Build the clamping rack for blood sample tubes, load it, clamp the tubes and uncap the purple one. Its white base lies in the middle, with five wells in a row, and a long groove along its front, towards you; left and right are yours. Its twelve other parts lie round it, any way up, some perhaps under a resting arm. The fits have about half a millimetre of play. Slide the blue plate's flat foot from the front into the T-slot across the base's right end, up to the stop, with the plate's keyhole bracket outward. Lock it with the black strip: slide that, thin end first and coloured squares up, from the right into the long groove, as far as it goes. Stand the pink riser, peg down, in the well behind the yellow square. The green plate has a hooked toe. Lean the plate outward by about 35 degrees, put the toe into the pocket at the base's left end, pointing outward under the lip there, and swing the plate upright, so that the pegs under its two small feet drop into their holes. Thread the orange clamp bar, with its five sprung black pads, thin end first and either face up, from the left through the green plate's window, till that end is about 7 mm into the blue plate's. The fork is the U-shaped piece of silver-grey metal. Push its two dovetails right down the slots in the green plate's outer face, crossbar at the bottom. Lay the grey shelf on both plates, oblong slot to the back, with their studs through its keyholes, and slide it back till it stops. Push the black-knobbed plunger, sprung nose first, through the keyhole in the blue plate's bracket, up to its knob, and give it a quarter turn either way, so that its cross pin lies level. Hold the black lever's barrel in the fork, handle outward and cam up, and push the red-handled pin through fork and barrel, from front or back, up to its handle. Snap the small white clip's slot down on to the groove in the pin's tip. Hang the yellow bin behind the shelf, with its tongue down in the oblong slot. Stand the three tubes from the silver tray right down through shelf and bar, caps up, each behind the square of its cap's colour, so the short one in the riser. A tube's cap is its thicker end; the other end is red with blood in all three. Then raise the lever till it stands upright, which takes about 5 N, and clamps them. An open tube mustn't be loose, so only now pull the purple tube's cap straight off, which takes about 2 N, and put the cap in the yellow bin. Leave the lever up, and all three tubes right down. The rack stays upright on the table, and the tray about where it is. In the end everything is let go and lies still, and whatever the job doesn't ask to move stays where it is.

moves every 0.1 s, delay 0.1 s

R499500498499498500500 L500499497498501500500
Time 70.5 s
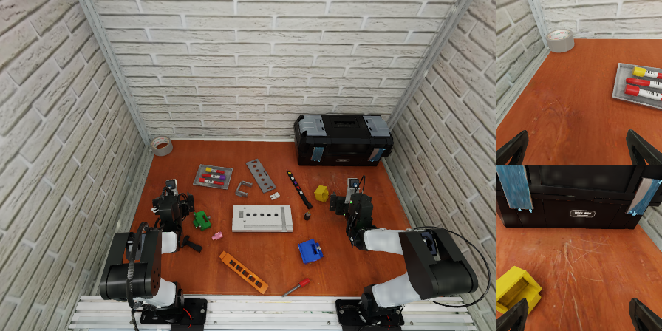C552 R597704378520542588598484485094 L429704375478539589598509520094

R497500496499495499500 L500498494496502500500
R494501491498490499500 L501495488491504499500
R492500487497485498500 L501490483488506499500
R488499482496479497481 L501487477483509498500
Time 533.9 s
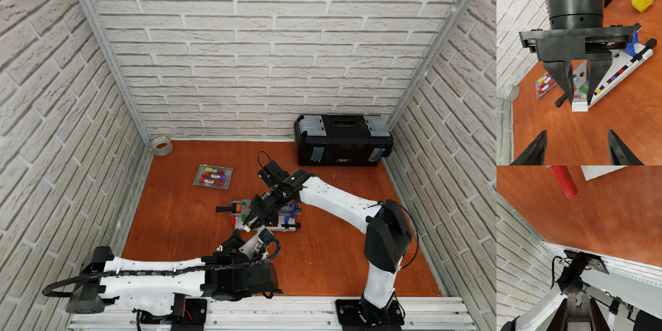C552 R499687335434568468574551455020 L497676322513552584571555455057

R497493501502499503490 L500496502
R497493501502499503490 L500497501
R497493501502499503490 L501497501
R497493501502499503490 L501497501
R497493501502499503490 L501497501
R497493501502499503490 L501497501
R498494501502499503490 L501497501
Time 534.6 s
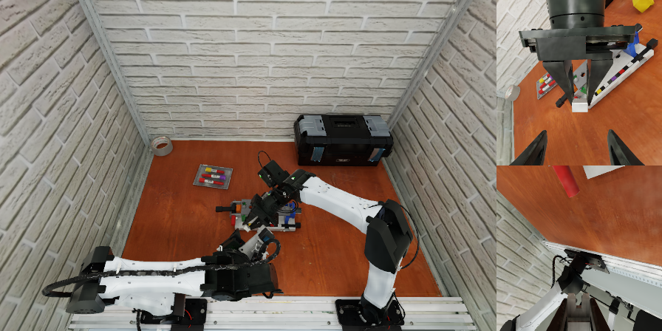C552 R499686335433567468573551456020 L497676322513552585571555456057

R498494502502499502490 L501497501
R498495501 L501497501
R499496501 L501497501
R499496502 L501498501
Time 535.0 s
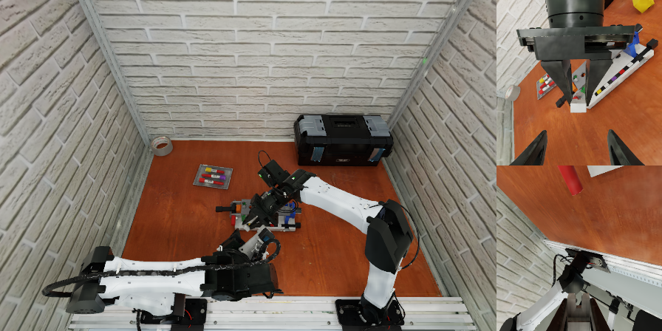C552 R498686335433567468573552456020 L497676322513551585571555456057

R499496502
R499496502
R499496502
R499496502
R499497501
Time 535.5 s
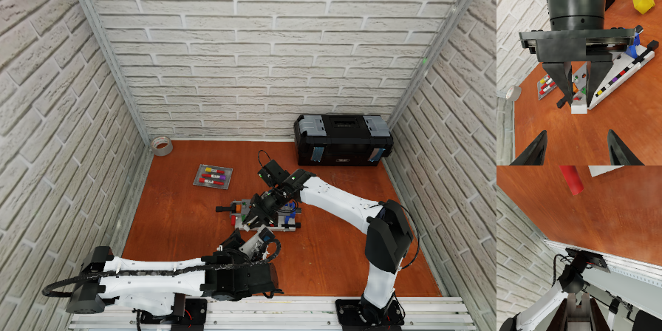C552 R498685335433567468573553456020 L497676323513551585571555456057

hold
hold
hold
L500500502
L500502504
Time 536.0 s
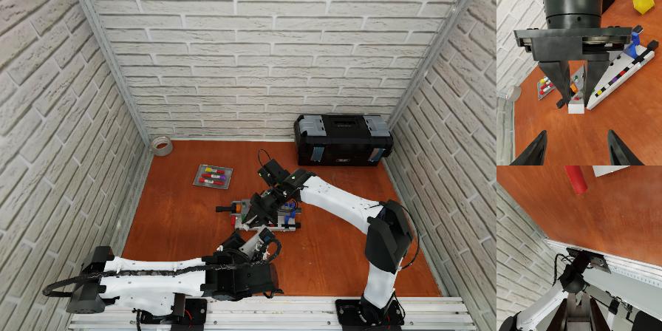C552 R498685335432566468573554457020 L497676323513551585571555456057

L501504508
L502507511
L502510512
L502513511
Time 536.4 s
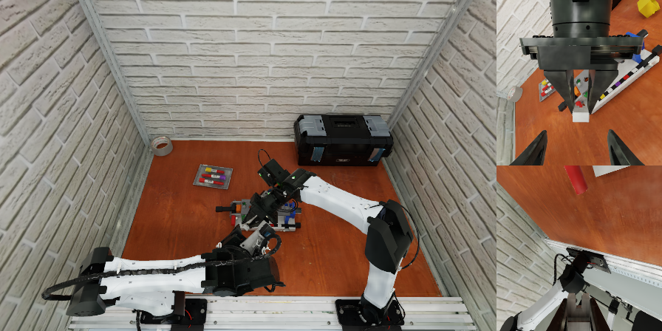C552 R498685335432566468573554457020 L498675326512549586572555459057

L503513507497502501500
L504512505496503500500
L504513504496503500500
L503515504496503500500
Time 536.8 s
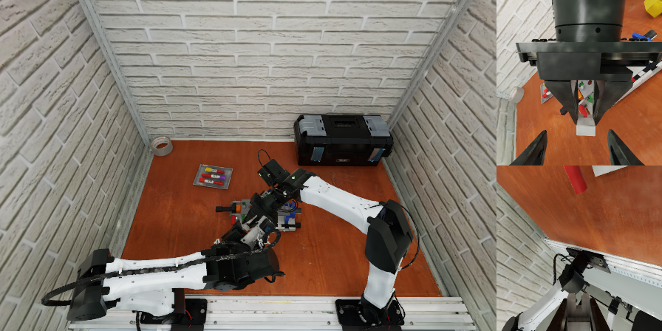C552 R498685335432567468573553457020 L498676330510549587573556460057

L503515502496503500500
L503514502496503500500
L504513502496503500500
L503513500497503500500
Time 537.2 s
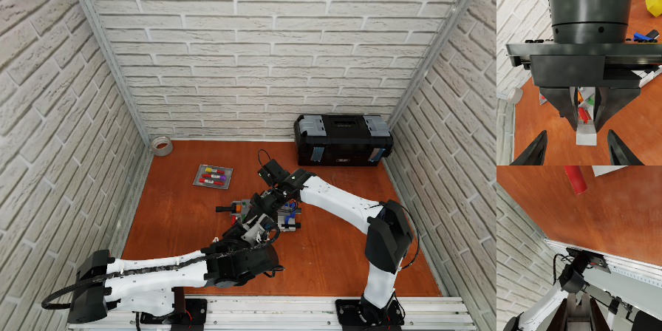C552 R498685335432567468573553457020 L498677332511549587573555460057

L503513498497503500500
L502513497496503501500
L502511497496503500500
L501511497496503500500
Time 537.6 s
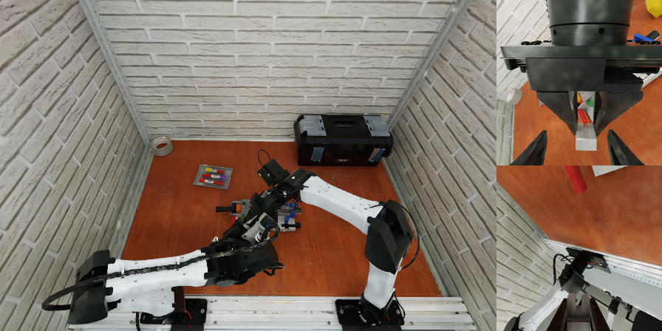C552 R498685335432567468573553457020 L498677332511549587573555459057

L501511496496502500500
L501511496497502500500
L501511496497502500500
L501511496497502501500
L500511496497502501500
L500511496497502501500
L500511496497502501500
L500511496497502501500
L500511497497502501500
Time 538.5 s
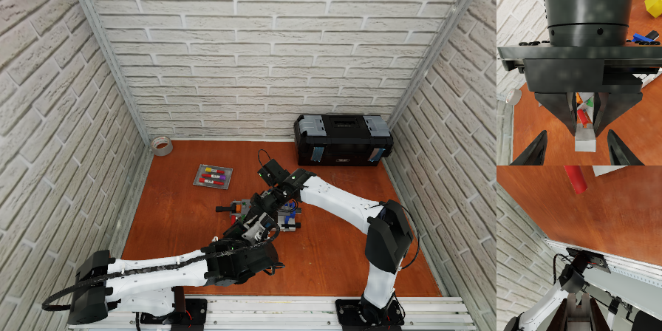C552 R498685335432567468573553457020 L498678332511549586572555459057

L500509497497502500500
L501506498497501499500
L502503498
L502503498
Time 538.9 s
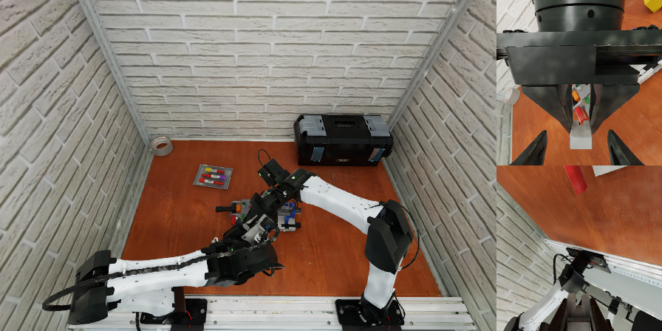C552 R498685335432567468573553457020 L498679332511551585571556458057

L501502498
L501502498
L501502499
L501502499
L501502498
L501502499
L501502499
L501502499
L501502499
L501502499
L501502499
hold
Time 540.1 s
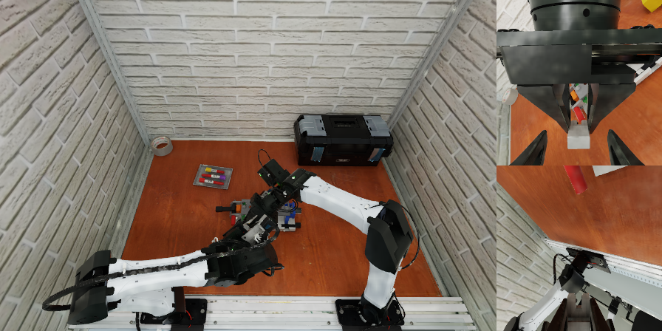C552 R498685335432567468573554457020 L499680332512551585571555456057

hold
hold
hold
hold
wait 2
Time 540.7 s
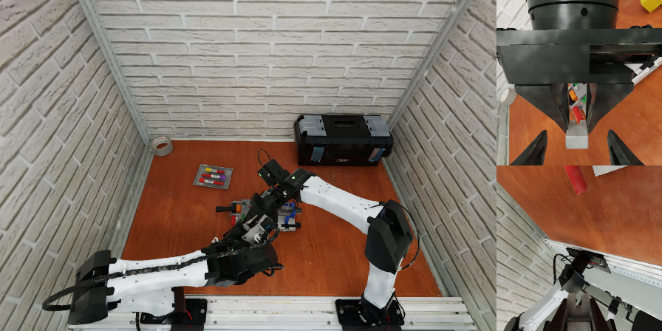C552 R498685335432567468573554457020 L499680332513552585572554456057

L500500500500500500460
L500500500500500500460
L500500500500500500460
L500500500500501500480
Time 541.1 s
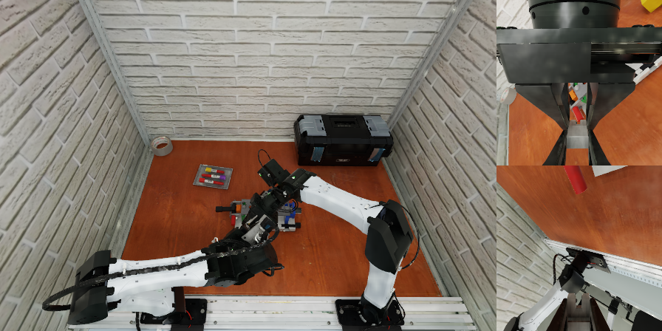C552 R498685335433567468573553457020 L499680332512552585572554456019

L500500500500501500482
L500500500500501501482
L499499500500501501482
hold
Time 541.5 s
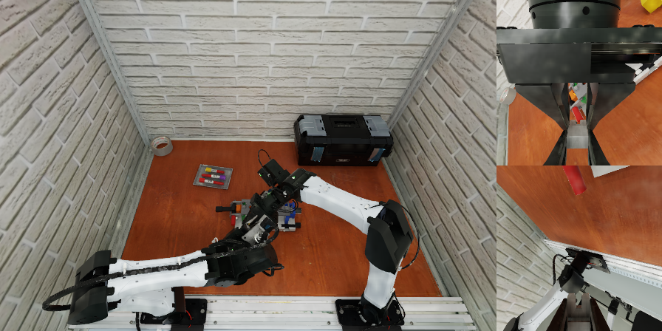C552 R498685335433567469573553457020 L499680332513552585572554456019

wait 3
R500500500500500501520
R500499500500500501520
R500500500500500501517
hold
hold
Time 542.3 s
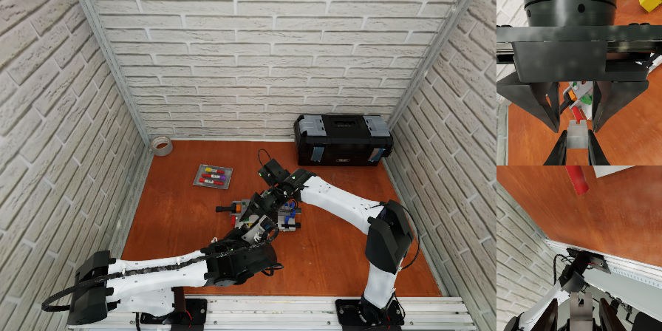C552 R498684335432567469573554458038 L499680332513552584571554455019

R501502499
R503499500
R506497501
R512492503
R517487505
R526481507502501499500
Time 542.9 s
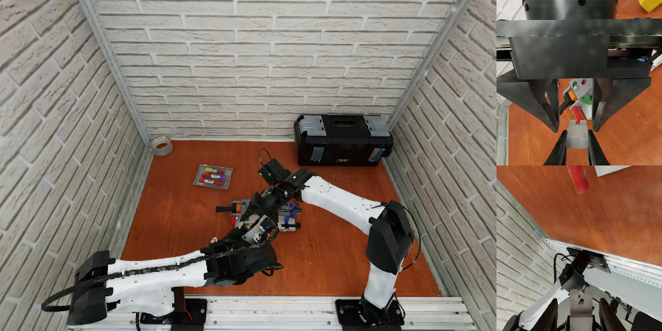C552 R499683335432566469573554458038 L499680332513552584571554455019

R533477508505502498500
R538478504509503497500
R541482503514505495500
R539492503518507492500 L498501505498497499490
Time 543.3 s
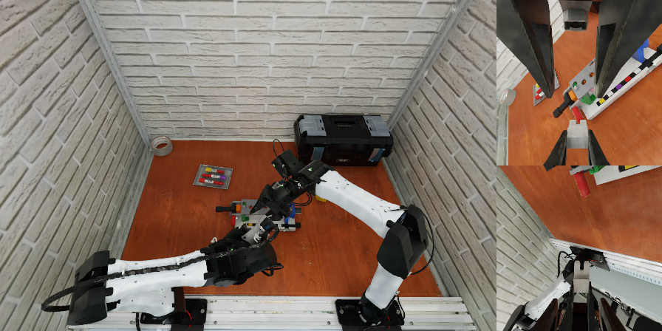C552 R507674338430567476570559460038 L499680332513552584571554455019

R538503503519509489500 L497503509496495498490
R529512506521510488500 L496505516492492495490
R522516511523511489500 L499507521489491493490
R512519513525511489500 L501508526485489490490
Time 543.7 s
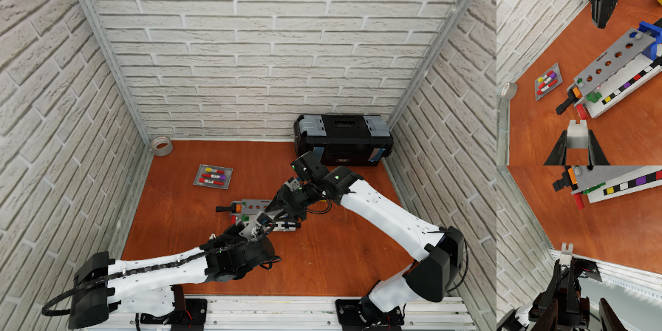C552 R518670336433574495571562467038 L495681335508555583574552459019

R505519515525512490500 L502508528483488488490
R498520517526514491500 L503510529482487486490
R495521520526515492500 L503511528481487486490
R491522521527516493500 L503513528480487486490
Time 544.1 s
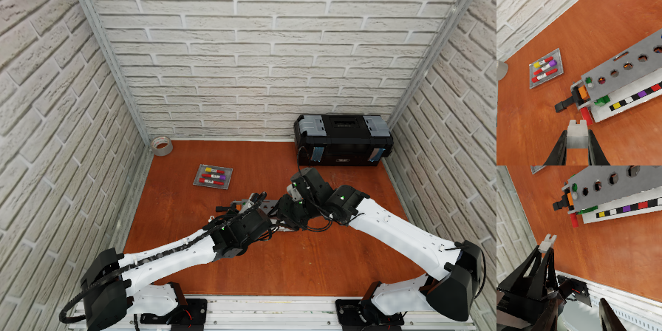C552 R519675335439578516574563478038 L492684346499566575585540466019

R489520523528517494500 L503513528480487486490
R485520523529517494500 L503513528480487486490
R483519524530518495500 L503514527480487486490
R477522524530518495500 L502514527480487486490
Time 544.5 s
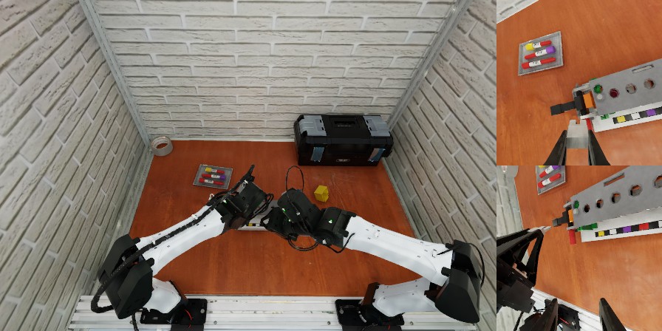C552 R514681335446574539577562488038 L489687357495578562594525476019

R474529524529519495500 L502514526480487486490
R483523522522517496500 L505511515485491489490
R483521521520516498500 L506511511487492490490
R480518521520515499500 L505512510487493491490
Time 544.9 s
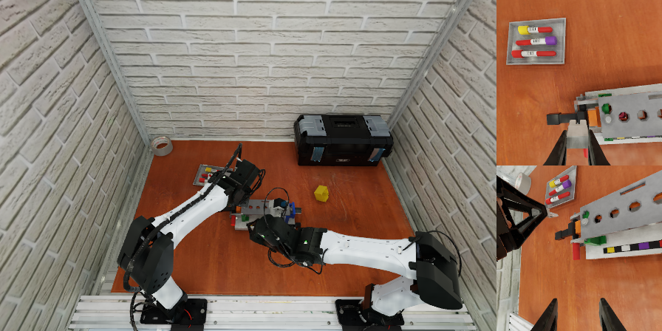C552 R505689337454566560580560496038 L487690366496587549598512487019

R477522517519514498500 L505511514488493491490
R473527513518513497500 L503512514489493493490
R471521513519512498500 L503513509490494494490
R469514514519512500500 L505511507492496494490
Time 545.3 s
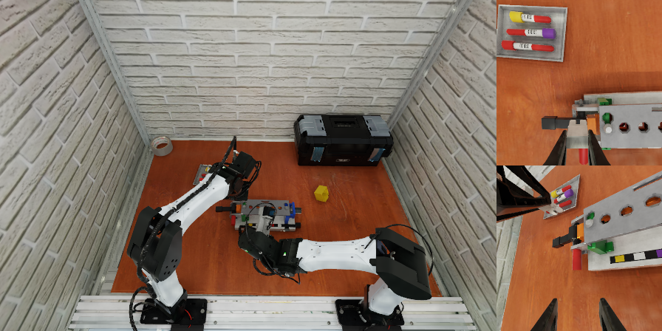C552 R496699338461558572582557498038 L487693370498591541600505494019

R479508513516510500500 L506509505494497495490
R485508512513509500500 L506508503495498496490
R488507511512509499500 L507506503496498497490
R487510510511508498500 L506506503497499497490
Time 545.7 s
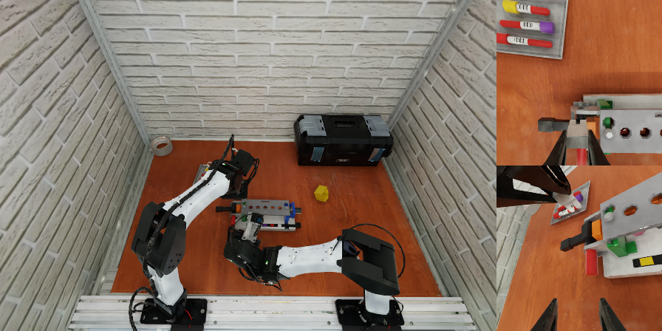C552 R488702340464548580581558501038 L486695371499593537600503497019

R489514507509507497500 L506506503497499497490
R494514506508506496500 L505506503498499497490
R497512506507506497500 L505506503498499497490
R498511505506506497500 L506506503498499498490
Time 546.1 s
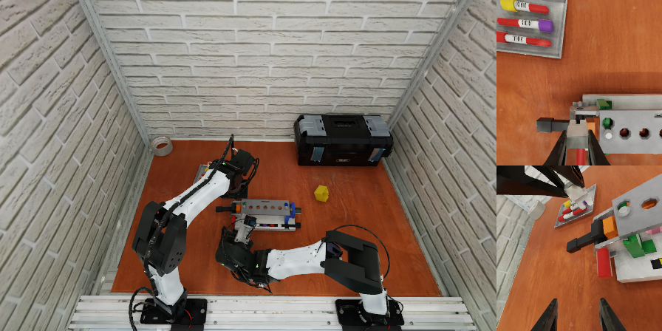C552 R483704340466544583581558502038 L486695371499593536600502497019

R498512505506505497500 L506506503498499498490
R497513504506505496500 L506506503498499498490
R497514504505505496500 L506506503498499498490
R499513504505505496500 L506505503
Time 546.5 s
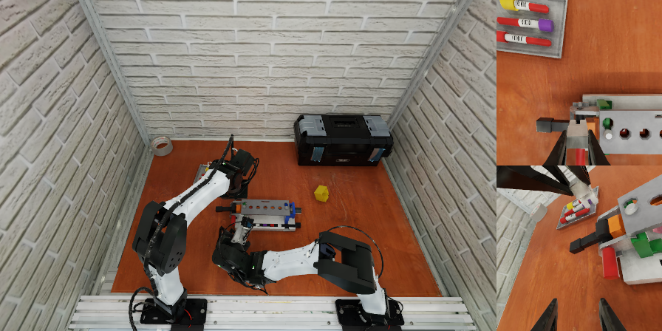C552 R481705341467541585581558503038 L486696371499594535600502497019

R502512504504505496500 L505504503
R505511504503504496500 L505501503
R505511503503504496500 L505500503
R505511503503504496500 L505500503
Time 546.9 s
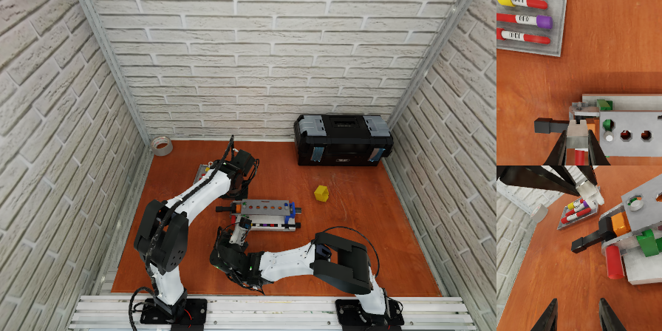C552 R480705341468540586581558503038 L487697371499594534600502498019

R505511503503504496500 L505500503
R505511503503504496500 L504500503
R505511503503504496500 L503500502
R505511503503504496500 L502500501
R504510503502503496500
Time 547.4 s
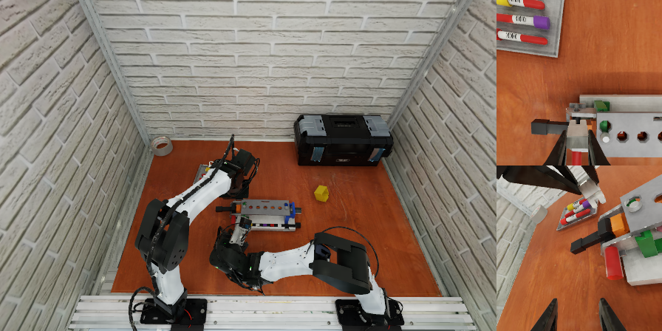C552 R480706341469539587582558503038 L488697371500594534600500498019

R503506502501502498500
R501501501
hold
hold
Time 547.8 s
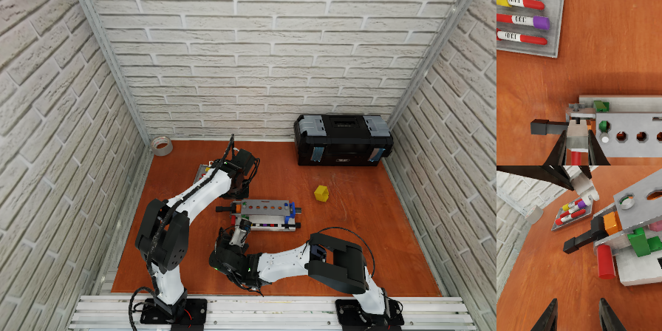C552 R481708341472539588583555502038 L488697371501594534600500498019

hold
L499502502
L498505503499500499490
L498505502
L497506503499501499490
L497507503499501498490
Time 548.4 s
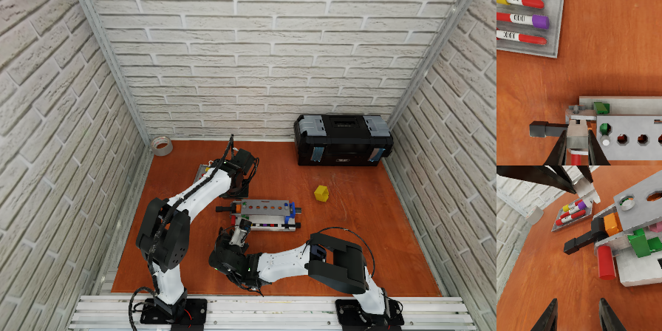C552 R481708341472539588583556502038 L488698372501594533600499499019

L497506502
L497506500
L498506498
L499506497
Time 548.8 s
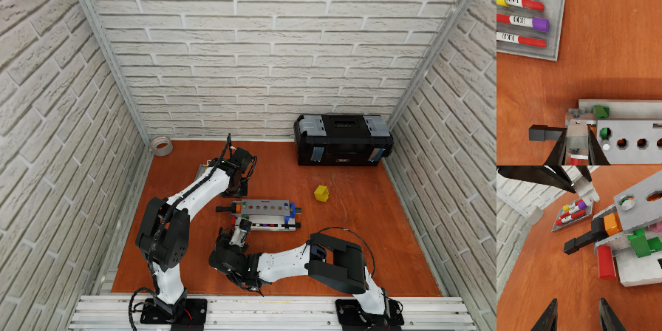C552 R481708341472539588583556502038 L487698373503594533600497500019

L498506497
L498506497499502502490
L497506497499502502490
L497506497
L497506497499502502490
L497506497
L497506497499502502490
L497506497
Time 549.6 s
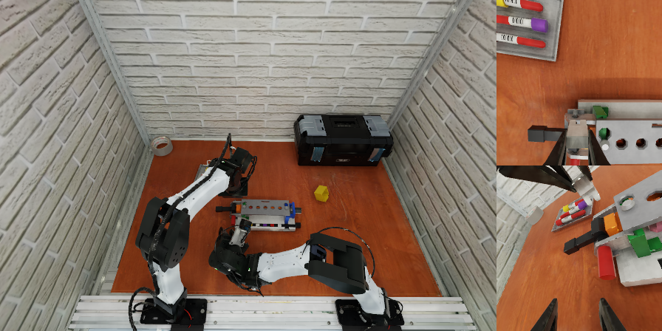C552 R481708341472539588583556502038 L487698373504594534600496499019

L498505497
L498502498
L499501500
hold
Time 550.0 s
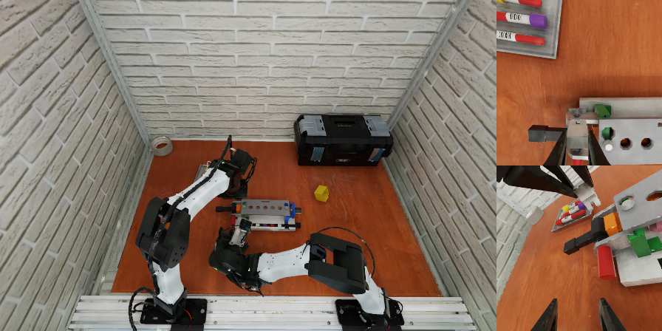C552 R481708341472539588583556502038 L487699372503595532600498498019

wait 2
L499503500
L498505500
L498505500
L498503501
hold
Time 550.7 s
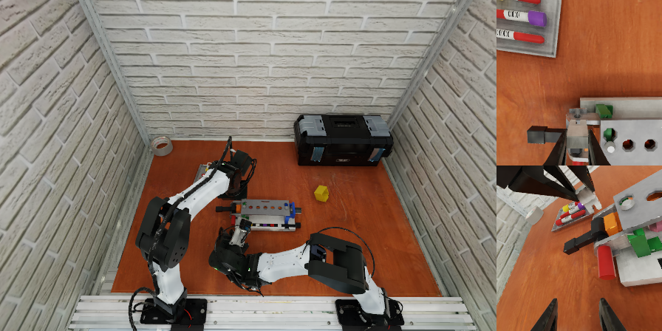C552 R481708341472539588583556502038 L487701372503595532600498498019

hold
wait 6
L499502500
L499504500
L499504500
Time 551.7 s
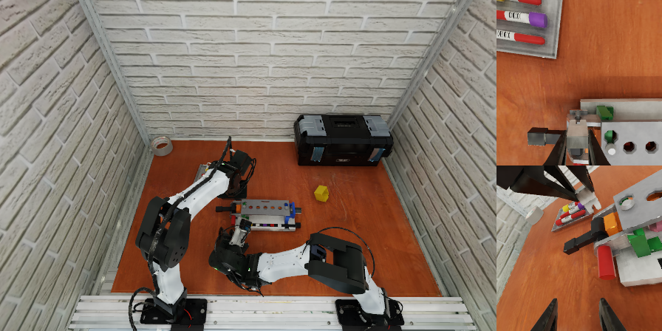C552 R481708341472539588583556502038 L486701373503595533600498498019

L500503501
hold
hold
hold
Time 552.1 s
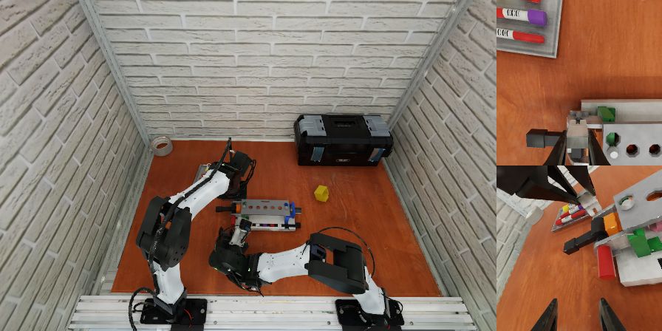C552 R481708341472539588583556502038 L486702373503595532600498498019

hold
L500499500
L500500499
L500501498499501500490
L500502497
L500502497
L500503496
L501503496499500501490
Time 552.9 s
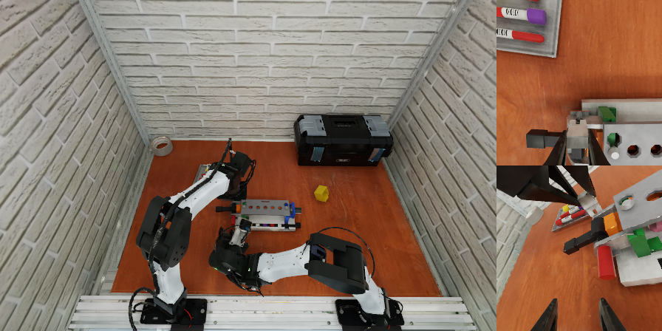C552 R481708341472539588583556502038 L486703372503595532600498498019

L501503495
L501502495
L500503495
L500502495
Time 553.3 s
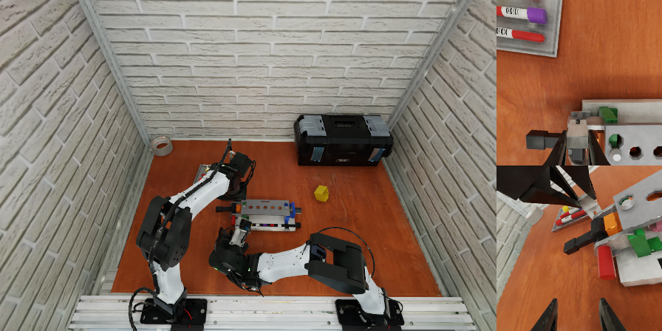C552 R481708341472539588583556502038 L486703372502595532600499498019

L500502496
L500501496
L500501496
L500501496
L500501495
L500501496
L500501496
L501500496
L501500496
L501500496
L501500496
L501500496
L501500496
L500500496
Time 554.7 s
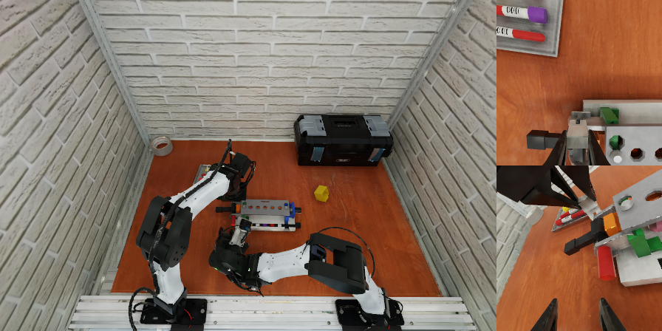C552 R481708341472539588583556502038 L486704372502595532600499498019

L500500496
L500500496
L500500496
L500500496
L500500496
L500500497
L501500497
L501500498
L501500498
L501500498
L501501498
L500502497498501500490
L500504496
L500507495
L499509494497501500490
L498510493496501500490
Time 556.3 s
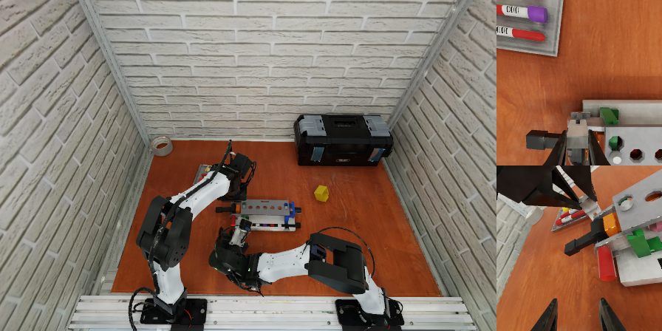C552 R481708341472539588583556502038 L486704372501594533600499498019

L497510492495501501490
L497512491495501501490
L496513490495501502490
L495515489494501502490
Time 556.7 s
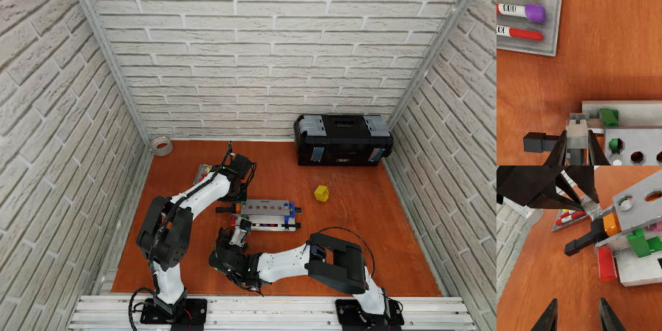C552 R481708341472539588583556502038 L486705372502594533600499498019

L495515488493501502490
L494516487492501503490
L494518486492501503490
L493520485492501503490
